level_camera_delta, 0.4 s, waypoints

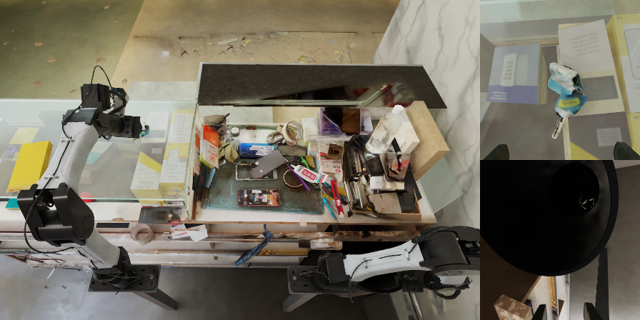R 579 1046 218, -1 95 31, -1 31 -95, 29. L -366 691 598, 5 80 60, 100 0 -7, 81. Camera 938, 1 83 56, 100 -1 0

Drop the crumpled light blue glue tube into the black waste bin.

R500500500500500500501 L507515515499499500499
